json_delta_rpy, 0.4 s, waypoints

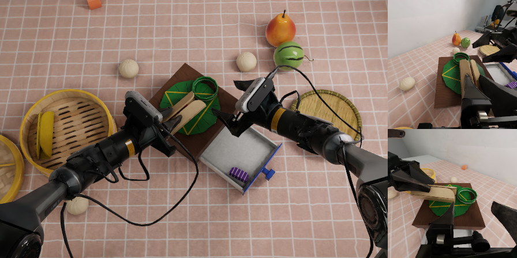R 420 -75 125, 59 69 -41, 76 -65 0, 81. L 379 51 135, 61 -67 -43, -74 -67 0, 23. Camera 16 7 941, 38 0 -93, -5 -100 -2

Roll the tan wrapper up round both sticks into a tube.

{"right": {"position": {"x": -1.1, "y": 0.0, "z": 0.0}, "rotation": {"roll": 0.0, "pitch": -0.2, "yaw": -0.3}}, "left": {"position": {"x": 1.1, "y": 1.6, "z": -1.0}, "rotation": {"roll": 0.0, "pitch": 0.4, "yaw": 0.6}, "grip": 0.63}}
